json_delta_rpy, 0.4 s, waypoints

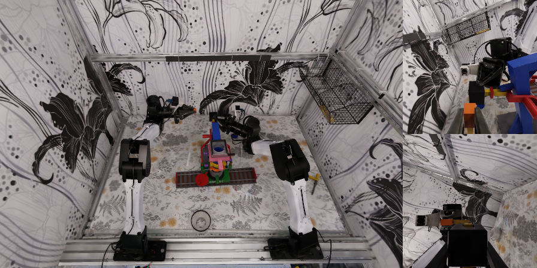R 535 -15 215, 46 88 15, 31 0 -95, 40. L 534 97 273, 8 -100 0, -94 -8 -34, 12. Camera -129 58 897, 64 0 -77, -1 -100 -1

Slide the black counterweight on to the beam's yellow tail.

{"right": {"position": {"x": -6.2, "y": 2.1, "z": -0.1}, "rotation": {"roll": 0.6, "pitch": -0.9, "yaw": 1.8}, "grip": 0.00}, "left": {"position": {"x": -0.2, "y": 0.1, "z": 0.2}, "grip": 0.00}}
